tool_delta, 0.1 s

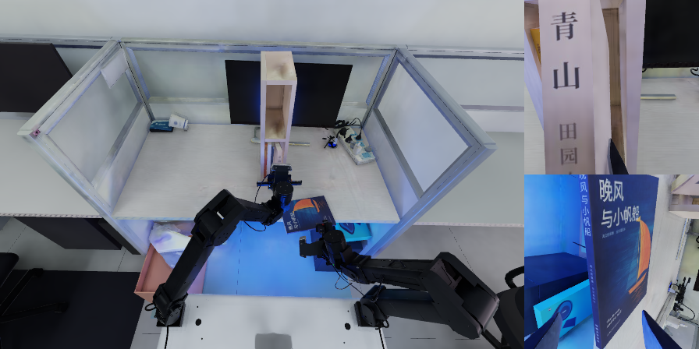R 230 815 390, -16 60 78, -11 -80 59, 62. L 78 713 616, -4 7 100, 100 -1 4, 21. Camera 863, 2 77 64, 100 -2 0

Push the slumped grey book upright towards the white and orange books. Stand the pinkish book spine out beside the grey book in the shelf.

R500506500497499499499 L493499525497499500479
